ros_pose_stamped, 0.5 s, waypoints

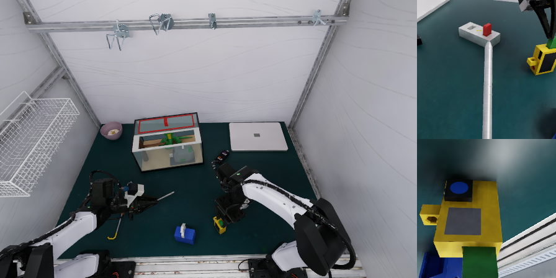R 143 -115 94, -25 35 -90, -83 -56 1, 31. L 213 145 124, 24 -93 -26, -97 -25 0, 16. Camera -129 -75 856, 67 0 -74, -2 -100 -2
right_pose: {position: {x: 0.1425, y: -0.1146, z: 0.0939}, orientation: {x: -0.862, y: 0.457, z: 0.197, w: 0.100}}
right_gripper: {position: 0.0314}
left_pose: {position: {x: 0.2133, y: 0.1450, z: 0.1245}, orientation: {x: 0.629, y: -0.487, z: 0.478, w: 0.374}}
left_gripper: {position: 0.0159}

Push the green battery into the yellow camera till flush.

right_pose: {position: {x: 0.1458, y: -0.1140, z: 0.1130}, orientation: {x: -0.871, y: 0.491, z: 0.007, w: 0.004}}
right_gripper: {position: 0.0305}
left_gripper: {position: 0.0000}
